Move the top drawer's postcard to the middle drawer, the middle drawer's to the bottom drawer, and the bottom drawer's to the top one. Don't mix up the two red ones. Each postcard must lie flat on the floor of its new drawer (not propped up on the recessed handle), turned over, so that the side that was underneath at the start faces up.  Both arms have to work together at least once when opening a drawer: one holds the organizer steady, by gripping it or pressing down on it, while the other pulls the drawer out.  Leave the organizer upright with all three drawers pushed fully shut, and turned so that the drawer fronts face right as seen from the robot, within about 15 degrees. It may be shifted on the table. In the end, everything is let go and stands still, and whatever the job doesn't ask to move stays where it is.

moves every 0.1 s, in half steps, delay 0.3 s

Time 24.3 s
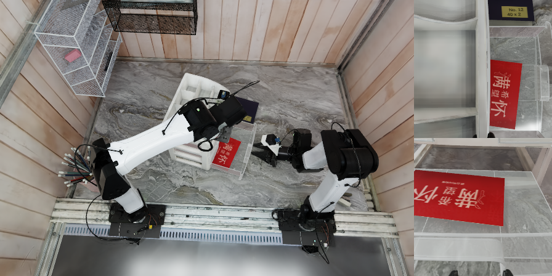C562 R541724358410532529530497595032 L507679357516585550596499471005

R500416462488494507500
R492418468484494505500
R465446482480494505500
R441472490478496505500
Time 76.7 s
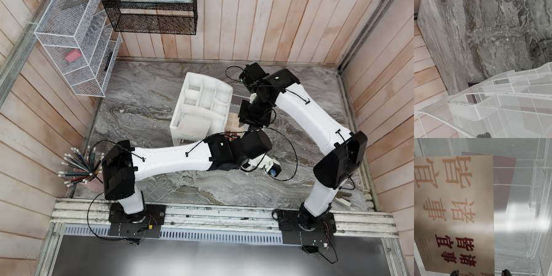C562 R529686363476597503594524476031 L540686346549569553455572448000

L504500496
L504498498
L502498498
hold
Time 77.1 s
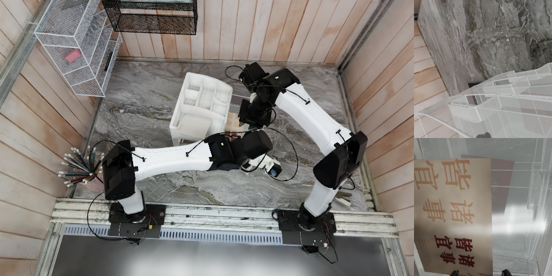C562 R529685363477597504594523476031 L541686345549569553455572448000

hold
hold
R498504504
R499508508500496500500
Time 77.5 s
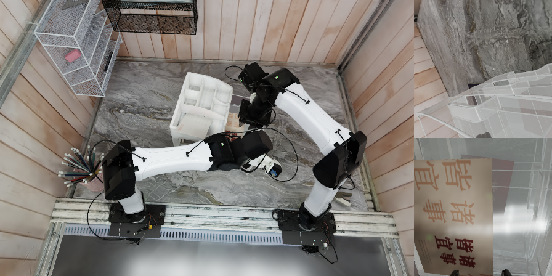C562 R529685363477597504594523476031 L541686345549569553455572448000

R499512512
R501512516500494498500
R501510518502494498500
R501510520502492498500
R503512514502494498500
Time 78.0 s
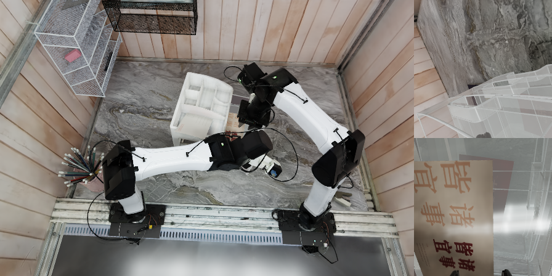C562 R529687363478598503595522476031 L541686345550569552454572448000

R505516510
R506516508
R506520506
R508522503
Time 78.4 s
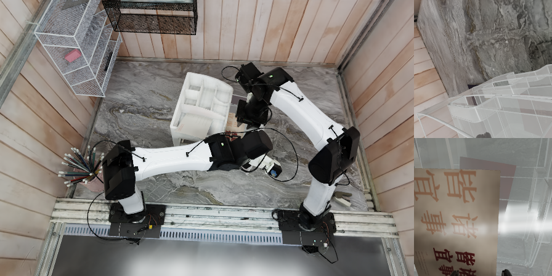C562 R528689365479598502595521479031 L541686345550569552454572448000

R508522505
R508520505
R506518506
R506512506
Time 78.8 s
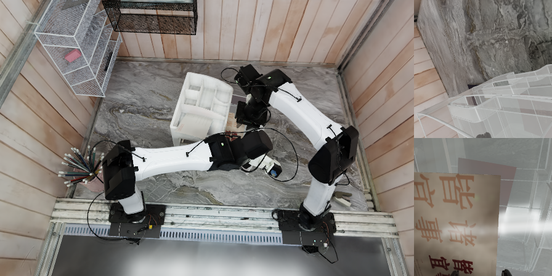C562 R528691365480598502596520479031 L541686345550569552454572448000

R508510503
R508510503
R508512501
R508510503
